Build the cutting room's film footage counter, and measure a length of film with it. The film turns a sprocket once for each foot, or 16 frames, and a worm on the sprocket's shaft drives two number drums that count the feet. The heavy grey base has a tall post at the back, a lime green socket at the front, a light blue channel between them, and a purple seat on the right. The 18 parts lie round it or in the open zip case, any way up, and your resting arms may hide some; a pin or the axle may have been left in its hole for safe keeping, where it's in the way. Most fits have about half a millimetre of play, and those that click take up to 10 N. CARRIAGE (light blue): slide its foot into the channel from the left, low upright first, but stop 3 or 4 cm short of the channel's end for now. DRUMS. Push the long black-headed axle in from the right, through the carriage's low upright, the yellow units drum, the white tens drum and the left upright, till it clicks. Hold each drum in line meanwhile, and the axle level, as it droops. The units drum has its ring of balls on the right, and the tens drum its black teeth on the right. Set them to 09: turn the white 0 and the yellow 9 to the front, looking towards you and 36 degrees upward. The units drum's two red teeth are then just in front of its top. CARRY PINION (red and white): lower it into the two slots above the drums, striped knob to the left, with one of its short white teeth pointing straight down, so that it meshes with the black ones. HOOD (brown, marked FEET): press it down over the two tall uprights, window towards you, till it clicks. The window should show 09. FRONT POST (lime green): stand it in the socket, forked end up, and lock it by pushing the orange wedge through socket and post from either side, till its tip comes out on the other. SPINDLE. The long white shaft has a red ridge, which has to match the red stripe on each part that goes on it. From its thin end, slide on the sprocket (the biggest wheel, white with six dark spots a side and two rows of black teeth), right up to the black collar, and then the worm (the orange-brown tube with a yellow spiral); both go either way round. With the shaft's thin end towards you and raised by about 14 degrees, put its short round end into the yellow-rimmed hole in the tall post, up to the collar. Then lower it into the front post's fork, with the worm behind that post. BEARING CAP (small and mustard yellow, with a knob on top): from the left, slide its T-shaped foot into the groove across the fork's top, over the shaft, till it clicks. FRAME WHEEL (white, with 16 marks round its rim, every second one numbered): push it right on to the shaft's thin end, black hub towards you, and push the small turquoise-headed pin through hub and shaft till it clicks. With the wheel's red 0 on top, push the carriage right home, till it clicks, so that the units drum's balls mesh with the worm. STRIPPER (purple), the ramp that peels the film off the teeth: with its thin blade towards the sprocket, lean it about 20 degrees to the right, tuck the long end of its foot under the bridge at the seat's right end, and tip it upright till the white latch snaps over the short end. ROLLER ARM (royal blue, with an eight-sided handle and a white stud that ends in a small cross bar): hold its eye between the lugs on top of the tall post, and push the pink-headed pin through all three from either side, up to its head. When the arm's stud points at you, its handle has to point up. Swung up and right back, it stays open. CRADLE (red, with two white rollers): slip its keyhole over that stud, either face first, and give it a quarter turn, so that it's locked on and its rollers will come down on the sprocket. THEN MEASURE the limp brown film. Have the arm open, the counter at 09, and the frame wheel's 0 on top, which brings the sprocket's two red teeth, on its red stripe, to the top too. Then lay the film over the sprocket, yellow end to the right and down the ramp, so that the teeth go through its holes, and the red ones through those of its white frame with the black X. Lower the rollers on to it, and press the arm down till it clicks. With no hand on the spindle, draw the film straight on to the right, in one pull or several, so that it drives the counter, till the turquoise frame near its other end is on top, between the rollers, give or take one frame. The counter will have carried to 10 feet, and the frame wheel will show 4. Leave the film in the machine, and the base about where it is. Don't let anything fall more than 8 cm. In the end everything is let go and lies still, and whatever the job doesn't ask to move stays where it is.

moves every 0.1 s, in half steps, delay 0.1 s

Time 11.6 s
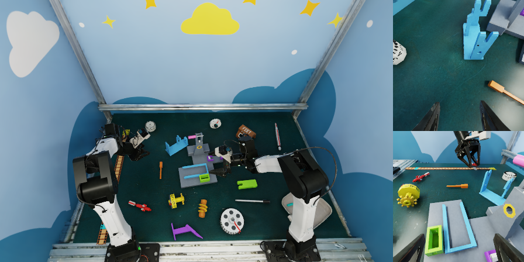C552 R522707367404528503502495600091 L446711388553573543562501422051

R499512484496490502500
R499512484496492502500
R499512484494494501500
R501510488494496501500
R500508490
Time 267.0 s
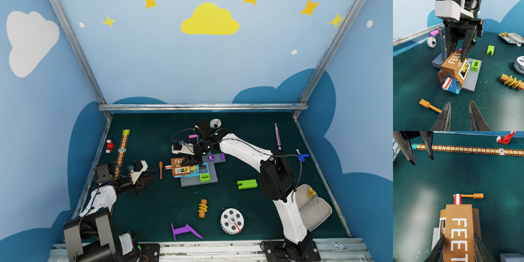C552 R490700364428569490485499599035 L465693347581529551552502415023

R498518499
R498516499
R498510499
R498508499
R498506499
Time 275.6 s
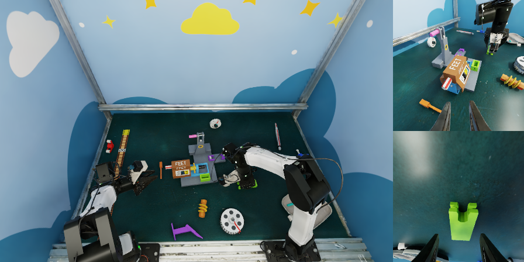C552 R567720350526596501485503599054 L465693347581529551552502415023

R500460507509504504500
R500460507508504506500
R497468508508504506500
R497480508505502503500
R498494506
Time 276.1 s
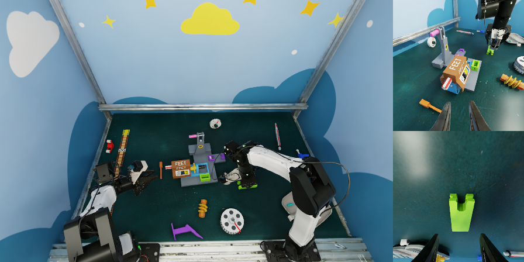C552 R567715350525597504486499599054 L465693347581529551552502415023

hold
hold
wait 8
R500522507502500501500
R501534516505500503500
R501540516
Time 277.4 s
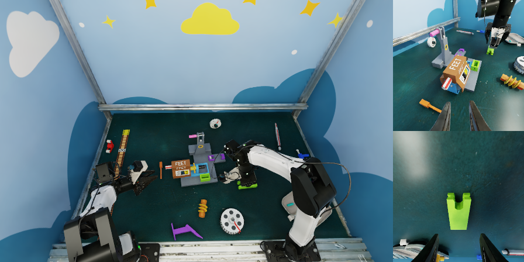C552 R566716351524597506486498599054 L465693347581529551552502415023

R510544507
R512540501
R512536496498500499500
R512532496
R510526497
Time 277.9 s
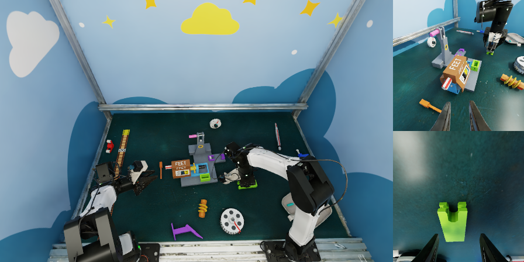C552 R567721353523597507487496599054 L465693347581529551552502415023

R512526494497498498500
R514526490495498497500
R517528490493498495500
R518526488493500495500
R514520490
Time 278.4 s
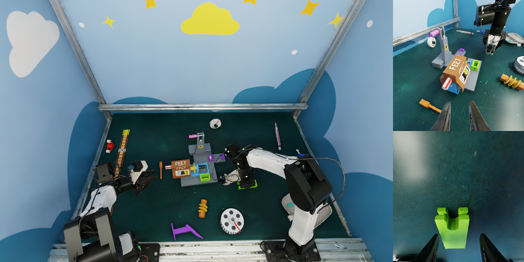C552 R568724352524597505487498599054 L465693347581529551552502415023

R511514491
R510512492
R510512492
R510512492
R509510491
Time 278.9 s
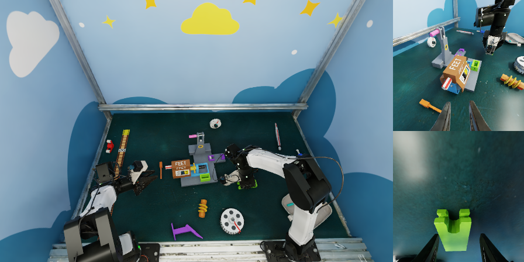C552 R569725352524597504488499599054 L465693347581529551552502415023

R506506495
hold
hold
R500500500500500500460
R500500500500500500460
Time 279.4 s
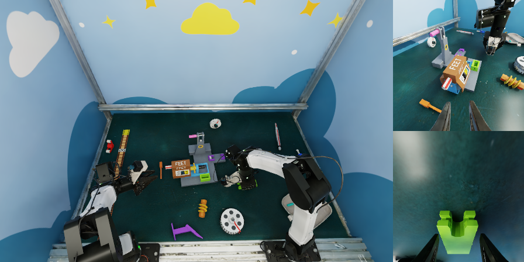C552 R570726351525597504487499599035 L465693347581529551552502415023

R500500500500500500465
R500500500500500500467
R500500500500500500467
R500500500500500500467
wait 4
R501482496
R501462491497502500490
R494448498503508507490
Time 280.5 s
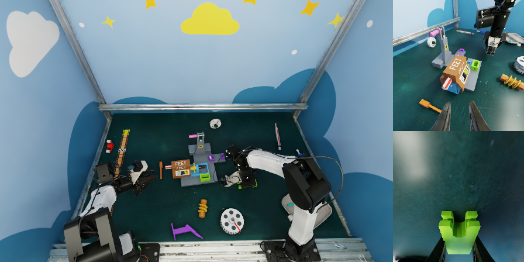C552 R570726351525597503487500599033 L465693347581529551552502415023

R483434507511514515490
R470426518524524529490
R465426519531530536490
R454432517532534542490
R448444512532536545490
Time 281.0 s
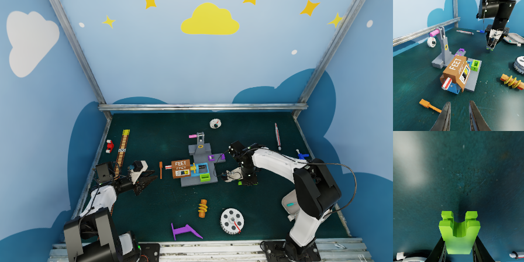C552 R568716352516598511498489599033 L465693347581529551552502415023

R440450512531536546490
R435450516533538547490
R427448520534536549490
R422446521536536550490
R421446522538536551490
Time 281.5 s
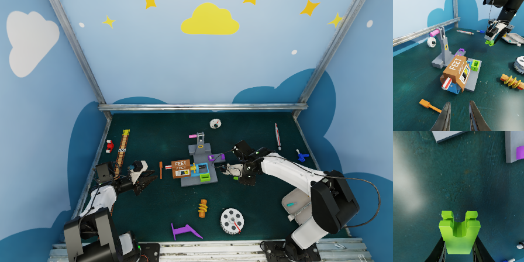C552 R561711353500597526523475594033 L465693347581529551552502415023

R421444525539536552490
R422442528540538555490
R420440530540538555490
R422436531541538556490
R421432532542538554490
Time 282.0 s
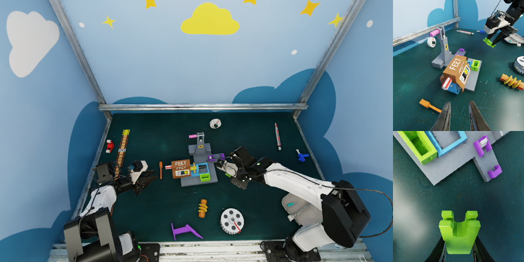C552 R550708353485589543547468582033 L465693347581529551552502415023

R424430532544540556490
R423428534546540557490
R425430530545538558490
R426430529543538557490
R432430528540536555490
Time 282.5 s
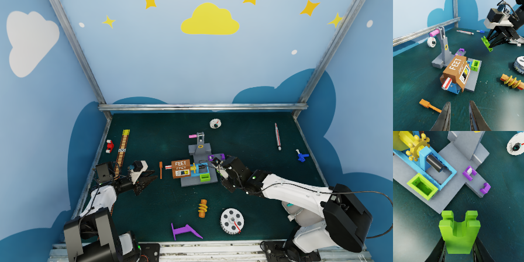C552 R539706354478576562567466566033 L465693347581529551552502415023

R437434527539532552490
R446444525534530549490
R452452523531528544490
R453452521529526542490
R453450521529526542490
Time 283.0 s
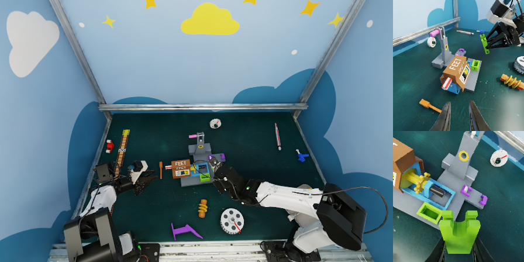C552 R531704355476562575581470550033 L465693347581529551552502415023

R457452519527524541490
R458454517527524541490
R462454515526522540490
R462454512526522540490
R465454512526522540490
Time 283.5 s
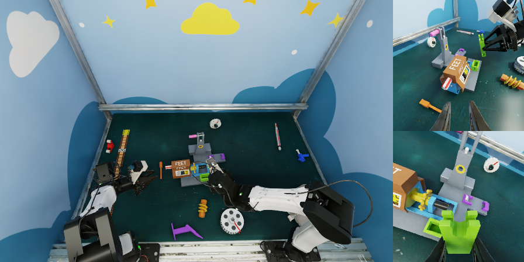C552 R526703356478551583589476538033 L465693347581529551552502415023

R465456512526522540490
R468460511524520539490
R469460510524520539490
R473460508524520539490
R474462506522518538490
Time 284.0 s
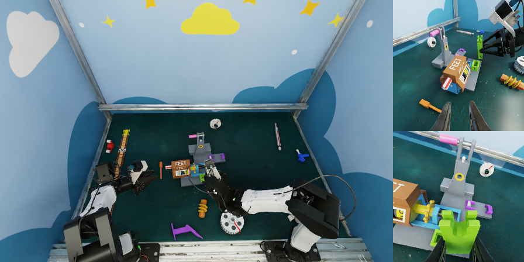C552 R522704357481541589594482528033 L465693347581529551552502415023

R477464506522518538490
R477466506521516537490
R479470502519516535490
R480470503520514534490
R482474502519512533490
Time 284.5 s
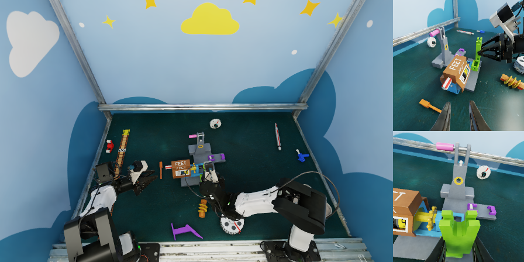C552 R520705358485533593597489520033 L465693347581530551552502415023

R482476502517510532490
R486480500513508526490
R487480498511506522490
R488482499508504520490
R490486498507504517490
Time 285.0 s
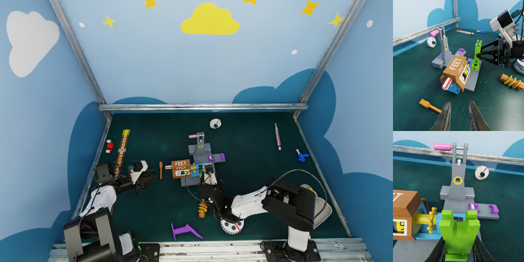C552 R519708358486529595598492517033 L465693347581530551552502415023

R490488498507502517490
R490488498507502517490
R490486498506502516490
R488486496505502513490
R488486496504502512490
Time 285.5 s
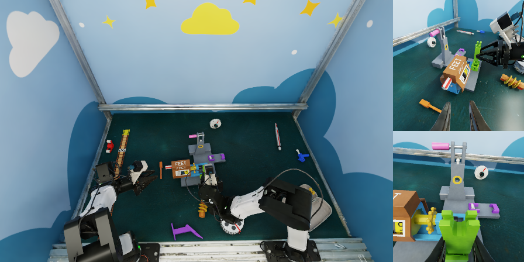C552 R519709358487528595599494516033 L465693347581530551552502415023

R489486495504500512490
R488486496504500512490
R488486496504500512490
R490486498505500511490
R491486499503500510490
R494486501504502508490
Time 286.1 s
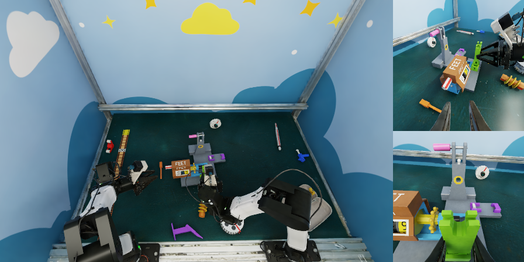C552 R518708357485527595599497516033 L465693347581530551552502415023

R499488502504502505490
R499490502
R499494502
R499496502
hold
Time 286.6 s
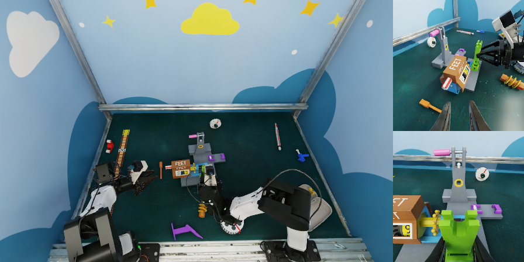C552 R518707358486525596599499515033 L465693347581530551552502415023

hold
hold
R498502499
R498506499
R498506499
R498506499
R500504500
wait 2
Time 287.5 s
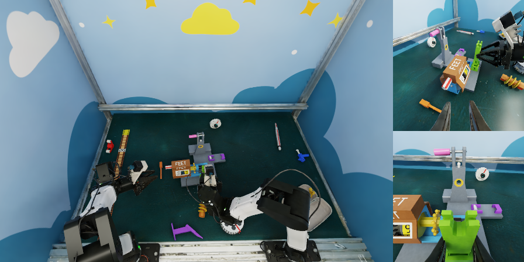C552 R518707358486525596599499515033 L465693347581530551552502415023

R500504500
R500504500
R500508500
R500510500
R500512500
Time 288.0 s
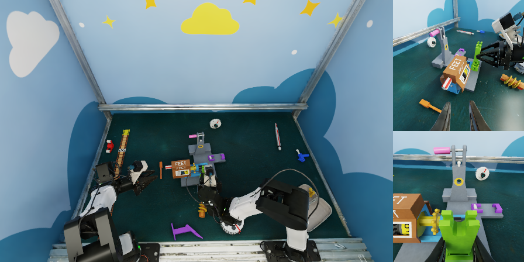C552 R518709358486525596599499515033 L465693347581530551552502415023

R500514500498500499490
R500508500
R500506500
R500506500
R500506500
R500504500
R500506500
R500506500
R500504500
R500504500
R500504500
R500504500
R500504500
R500504500
R500510500
R499514502499498502490
R500520500
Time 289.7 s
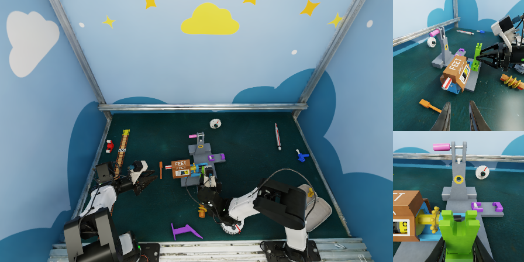C552 R518710358487524596599499514033 L465693347581530551552502415023

R500526500
R498528499496496499490
R498534499494494498490
R501538498492494497490
R501544498492494494490
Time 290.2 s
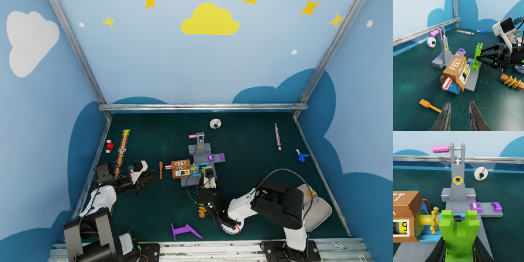C552 R518710357488522597599499513034 L465693347581530551552502415023

R501544498489494495490
R501544498489494495490
R501544498489494495490
R501544498489494495490
R501544498489494495490
R501544498489494495490
R501544498489492495490
R501544498489494495490
R501544498489494495490
R501544498489492495490
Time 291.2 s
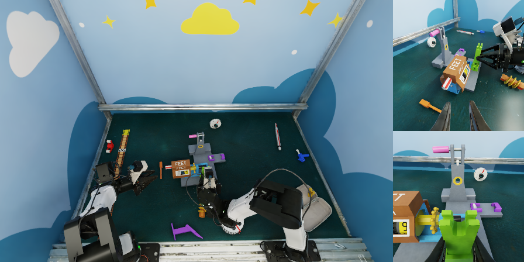C552 R518710357488521597599498513033 L465693347581530551552502415023

R501544498489492495490
R501544498489492495490
R501544498489494495490
R501544498489494495490
R500500500500500500490
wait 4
R500504503
R500504503496498499490
hold
hold
R500504500
R500502500496496499490
R499502502494496498490
R499502502494496498490
R502502501494496498490
R500502500494496498490
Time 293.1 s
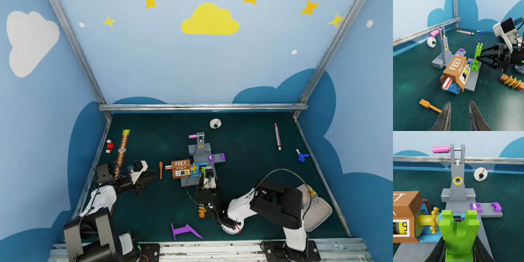C552 R518710357488522597599499513033 L465693347581530551552502415023

R500502500494496498490
hold
R500496497
R501486498
R503484500
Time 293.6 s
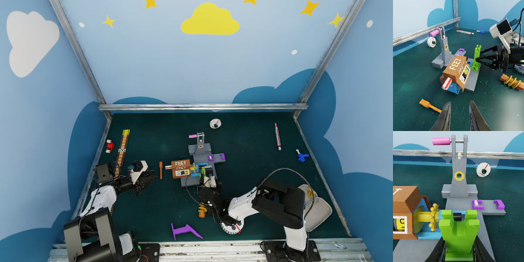C552 R518712358485527595599498516033 L465693347581530551552502415023

R502490497504500498490
R499494494502500497490
R499496494
R499496494
R501496496500500497490
R502496497
R501496498
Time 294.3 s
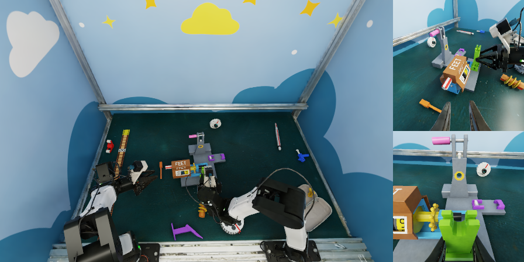C552 R518712358486527595599498515033 L465693347581530551552502415023

R501496498500500500490
R501494498
R501492498
R501494498
R501494498502500501490
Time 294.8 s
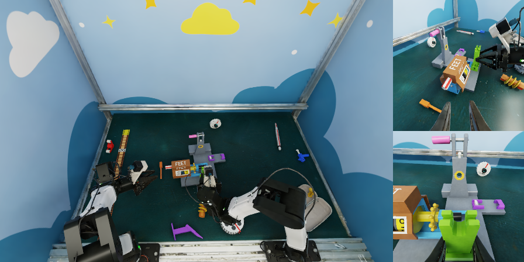C552 R518712358486528595599498515033 L465693347581530551552502415023

R500494500
R500492500
R500492500502500504490
R500494500
R500494500
R502494501
R502494501504500505490
R502494501504500505490
R502494501
R502494501
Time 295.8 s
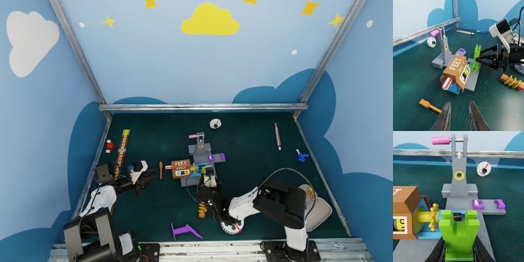C552 R518712358485527595599499516034 L465693347581530551552502415023

R502494501
R502494501
R502494501
R502494501
R502494501
R502494501
R502494501
R502494501
R502494501
R502494501
R502494501
R502494501
R500494500
R500494500504502501490
R500494500
R500494500506502499490
R498494499507502500490
R498496499507502497490
R498496499507502497490
R498496499507502497490
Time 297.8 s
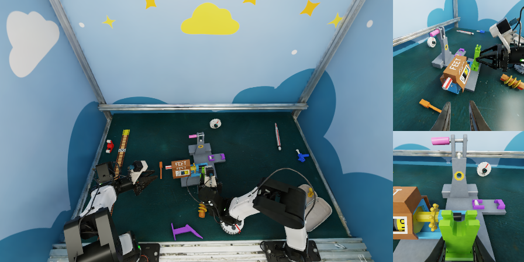C552 R518712358485527595599500516034 L465693347581530551552502415023

R498498499507502497490
R500498500505502496490
hold
hold
hold
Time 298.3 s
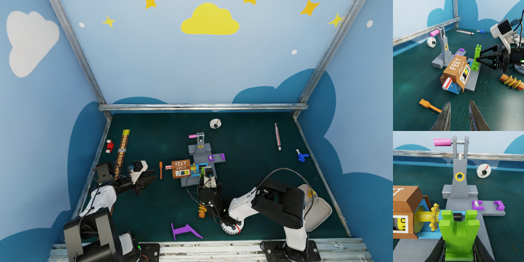C552 R518711358485525596599497516034 L465693347581530551552502415023

hold
R503498502498502499490
R503498502
R503500502
R503500502
R503500502
R503500502496502499490
R503500502
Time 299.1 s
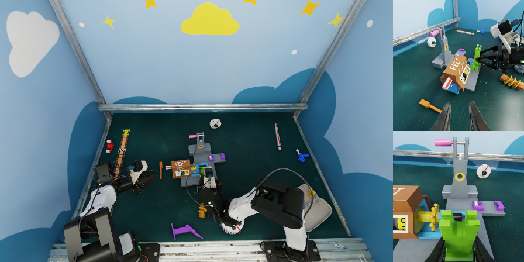C552 R518711358485525596599496516034 L465693347581530551552502415023

R503500502
R503500502496500502490
R503500502
R503498502
R502498501496500502490
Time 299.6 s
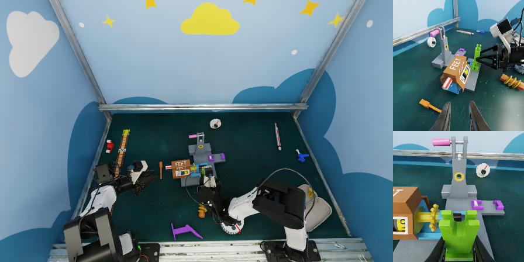C552 R518711358486526595599498515034 L465693347581530551552502415023

hold
R500502497499498502490
R500502497
R500502497
hold
R500502497502498501490
R500502497
R501504496
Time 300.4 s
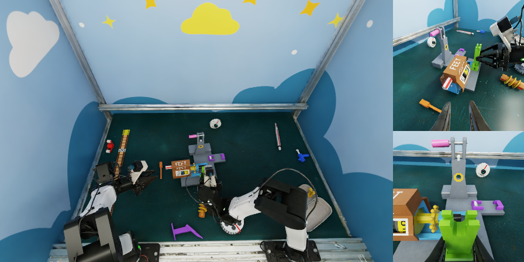C552 R518710358486527595599499515034 L465693347581530551552502415023

R501504496
R500508497
R498512499501498496490
R498512499
R498512499
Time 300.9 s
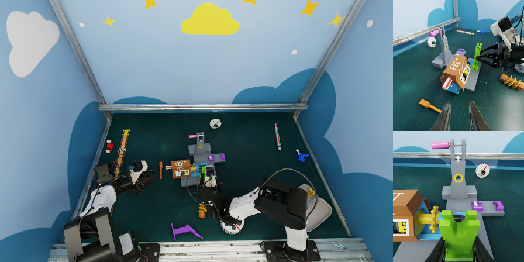C552 R518710358486526595599500515034 L465693347581530551552502415023

R498512499
R498512499
R498512499
R498512499
R498512499
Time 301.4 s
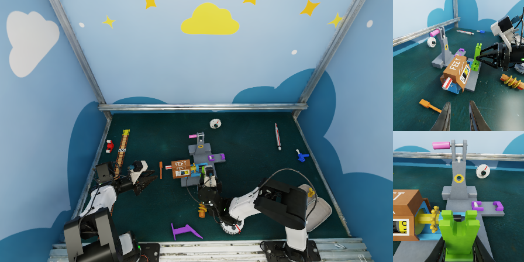C552 R518710358485526596599498515034 L465693347581530551552502415023

R500508500
R500506500
hold
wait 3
R500504500500500503490
R497508500
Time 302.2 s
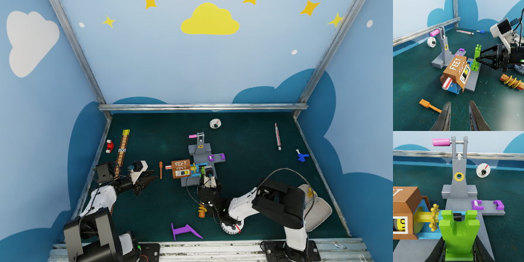C552 R518711358485526595599498516034 L465693347581530551552502415023

R499512502
R500514500
R500510500
R500510500500500500490
R501512498
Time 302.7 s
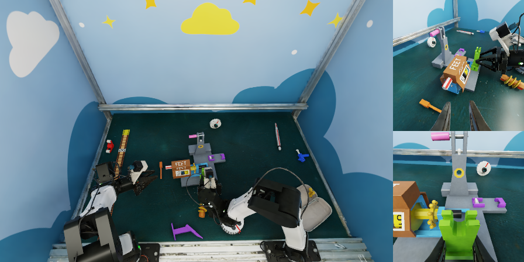C552 R518714358485526596599499516034 L465693347581530551552502415023

R501514498497500498490
R503512500
R501512498
R501512498
R501512498
R501512498
R501512498
R501512498
R501510498
R501510498
R501510498
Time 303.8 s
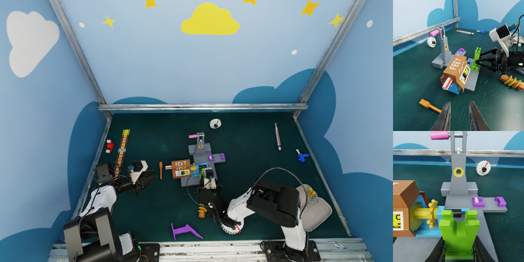C552 R518714358486525596599499515034 L465693347581530551552502415023

R501510498
R501510498
R501510498
R501510498
R500506500 L496500509498494499505
R498502499500498500490 L493500517497486500505
R506504499498502499514 L492502519497480500500
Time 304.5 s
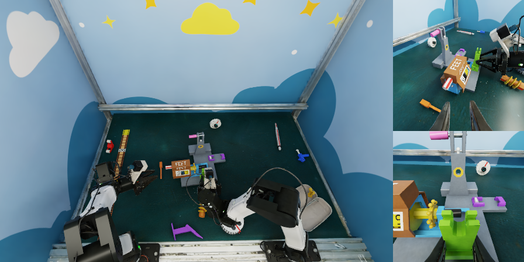C552 R518714358486525596599499515034 L465693348580529552554501416027

R510506500498504499511 L491506516498476503500
R511500478498502499510 L492508519498472503500
R502474460504500508500 L491510520498470503500
R496460446507494507500 L488512524498466503500
R491452443507488507500 L487512525498464503500
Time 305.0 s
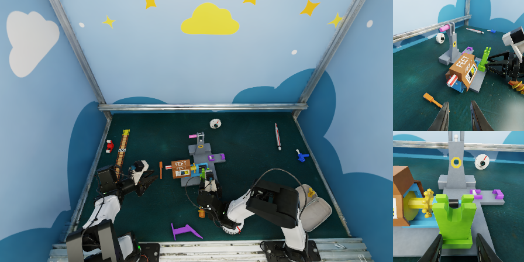C552 R519719352486531594599495516044 L465696348572532562565499424027

R496438461508486513500 L487514525498462503500
R503430475510484514500 L487516525498462503500
R506426485510480517500 L487516525499462504500
R504424488510476517500 L486514527500462503500
R504422491511472520500 L484510526502464504500
